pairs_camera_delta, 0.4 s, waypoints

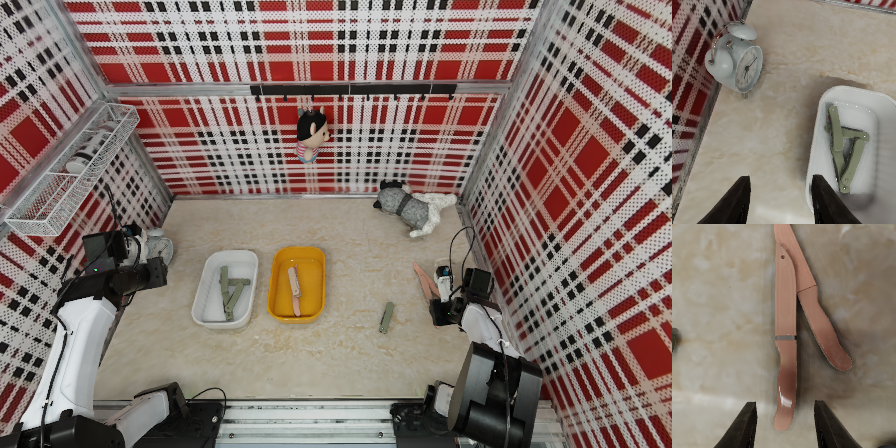R 295 241 895, -8 21 97, 99 -11 10, 41. L -451 117 783, -13 2 99, 98 -17 13, 42. Camera 902, 0 -64 -77

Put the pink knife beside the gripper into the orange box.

R: position x=+0 y=+13 z=+44 rotation rx=-0.6 ry=+0.5 rz=+0.4 grip=+1 | L: position x=+0 y=+0 z=+0 rotation rx=+0.1 ry=+0.0 rz=+0.0 grip=+1
